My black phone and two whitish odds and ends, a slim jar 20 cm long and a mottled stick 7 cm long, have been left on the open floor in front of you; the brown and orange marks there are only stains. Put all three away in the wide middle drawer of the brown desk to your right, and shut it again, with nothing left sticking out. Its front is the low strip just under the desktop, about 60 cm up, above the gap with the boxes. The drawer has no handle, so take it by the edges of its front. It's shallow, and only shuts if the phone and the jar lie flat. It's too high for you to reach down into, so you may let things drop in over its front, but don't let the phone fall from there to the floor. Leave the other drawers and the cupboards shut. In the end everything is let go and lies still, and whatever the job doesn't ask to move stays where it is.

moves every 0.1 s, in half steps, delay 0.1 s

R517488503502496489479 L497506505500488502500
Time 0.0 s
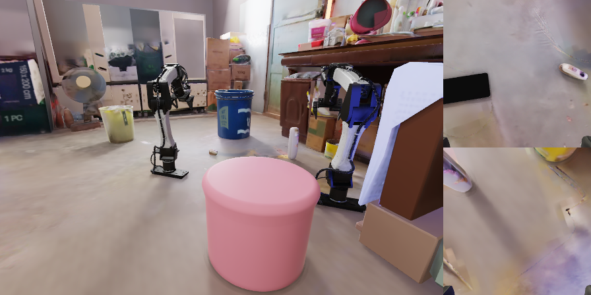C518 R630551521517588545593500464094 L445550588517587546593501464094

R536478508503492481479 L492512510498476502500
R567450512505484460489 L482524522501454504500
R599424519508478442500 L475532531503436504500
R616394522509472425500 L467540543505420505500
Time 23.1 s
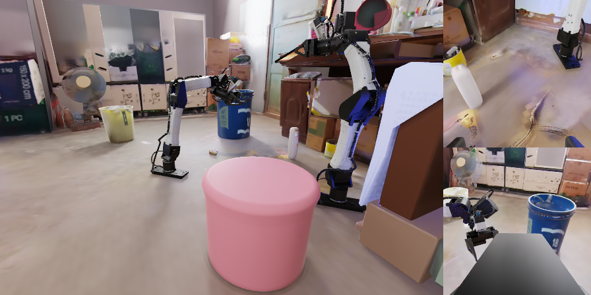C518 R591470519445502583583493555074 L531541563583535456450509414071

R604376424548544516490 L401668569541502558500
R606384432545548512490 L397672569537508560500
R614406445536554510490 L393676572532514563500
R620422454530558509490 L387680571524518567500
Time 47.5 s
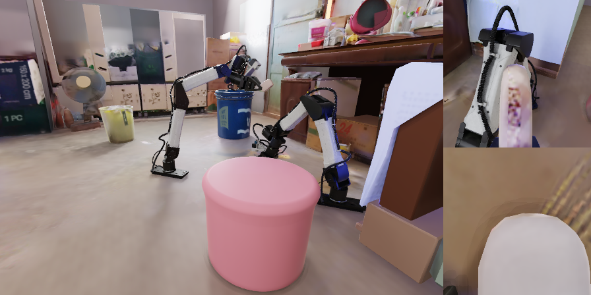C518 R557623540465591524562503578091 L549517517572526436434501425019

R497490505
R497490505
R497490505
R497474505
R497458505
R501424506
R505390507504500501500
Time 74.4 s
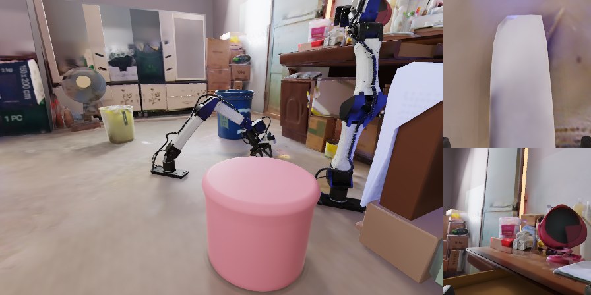C518 R629434505521450584596493472094 L564616537554571454436500424093

R489536530479518508500 L494552499
R484552537474516511500 L496542501
R474562537470512512500 L494542499
R489554528473514507500 L489542498
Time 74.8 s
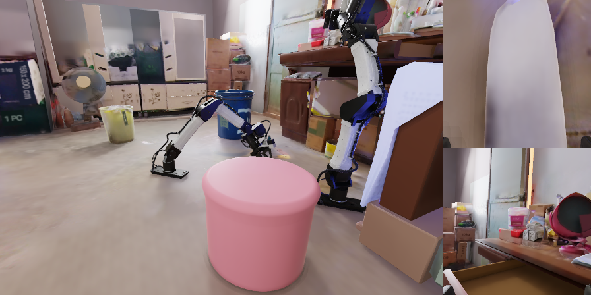C518 R622438511522457588596496474094 L565620538554571455436501424093

R492568522469516508500 L487542496
R487582519465516510500 L487540496
R477594518461512511500 L487538496
R491588506465516510500 L487536496
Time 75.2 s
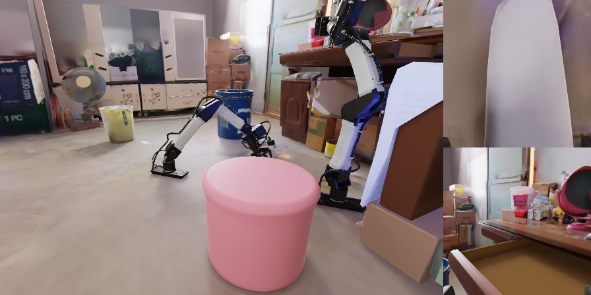C518 R616447517525470592596498473094 L565622538555570455436501424093

R504580491470518512500 L485534497
R517556481479516510500 L485532495499500504460
R520534478487512506500 L485532495499500504460
R523520480491510504500 L485532495499500504460
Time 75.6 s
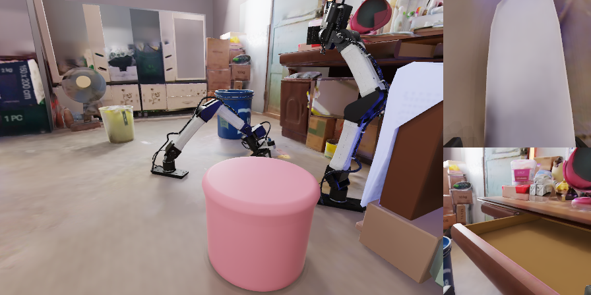C518 R613456519530481594595499469094 L565623538555570455436501424065

R517518483492506501500 L492522499499500504460
R512518486492504499500 L490522500501500504460
R510516486494502499500 L490522500501500504460
R508514488493502497500 L490522500
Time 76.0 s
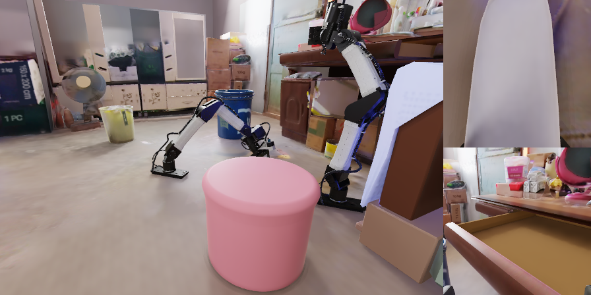C518 R614457518533483593594500466094 L565623537555570454435501424054

R505510493493502497500 L490502500
R500508500 L490482500
R496504503 L490454500
R497498505 L490434500
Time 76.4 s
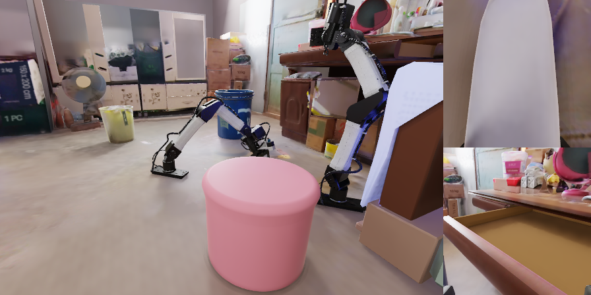C518 R615459516534485593594498466094 L565623537555570454435501424054

R496496503 L492416501
R499496504 L494404501
R499498504 L498398500
L502392500503500493490
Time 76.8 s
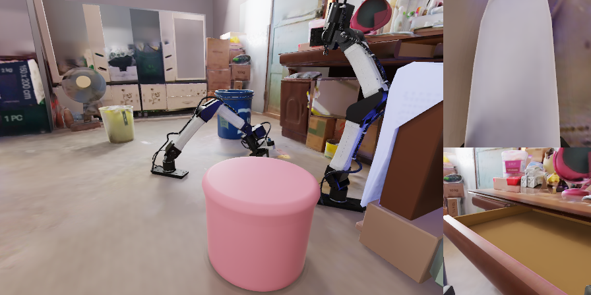C518 R615459516534485593594498466094 L563622537551573453436496423054

L506386501504500489490
L511384502503500485490
L513384504503500483490
L513386504503500483490
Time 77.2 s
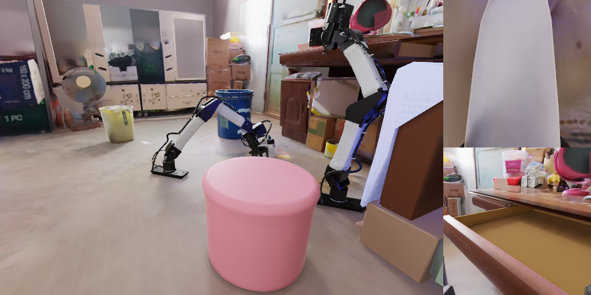C518 R615459517534486593594498466094 L562619537548574454436493423054

L513388502503500483490
L512388500503502483490
L512392500503502483490
L513396502503500483490
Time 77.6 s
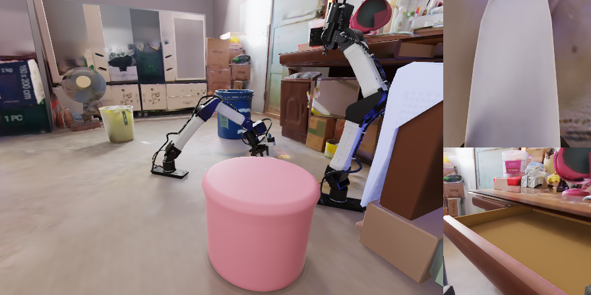C518 R615458517534485593594498466094 L562617537548574453436493423054

L511402502503500483490
L510406500503502483490
L512406500503502483490
L512404500505502483490
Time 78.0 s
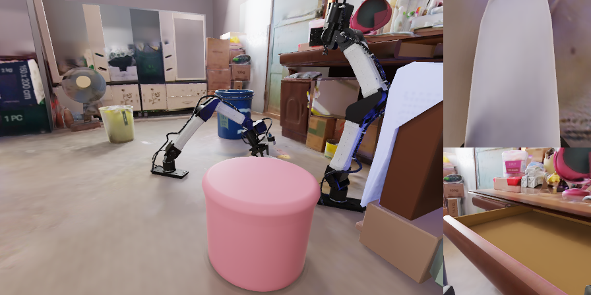C518 R615458517534485593594498466094 L562616537548574453436493423054

L512412500505502483490
L508430501503500485490
L504462499501500492490
L500494498
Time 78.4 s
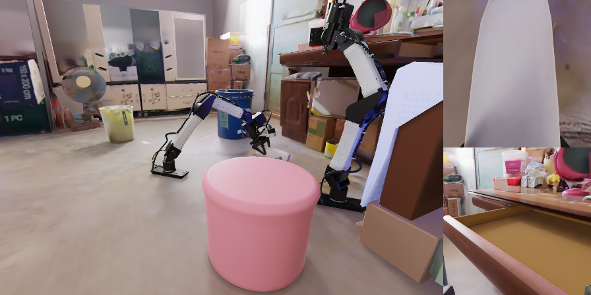C518 R615458517534485593594498466094 L564603538554572455436500423054

L500514498
L500516498
L500514498
L500514498
L500514498
L500514498
L499514496
L500514498
L500514498
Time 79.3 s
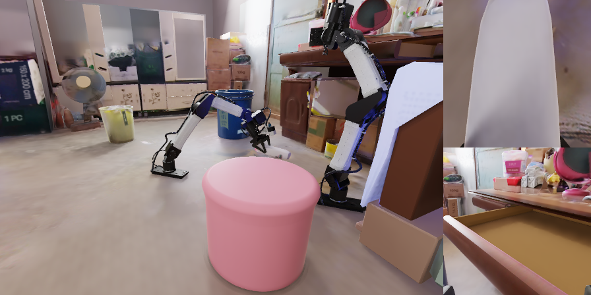C518 R615458517534485593594498466094 L564602538554571455436501423054

L500512498
L500512498
L500512500
L500508500
